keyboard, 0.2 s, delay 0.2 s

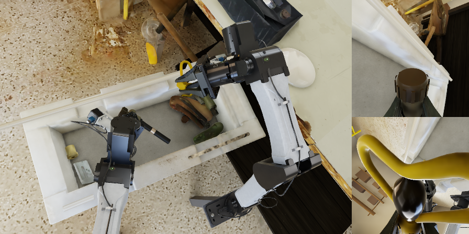R 124 602 285, -76 65 -3, 52 58 -63, 27. L -6 747 227, 12 62 77, 43 -74 52, 27. Camera 1095, 17 94 30, 98 -18 0

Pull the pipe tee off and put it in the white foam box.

R> d41 r28 s14 i5 e7 x27 L> a16 f35 s1 k5 q9 l2 x27
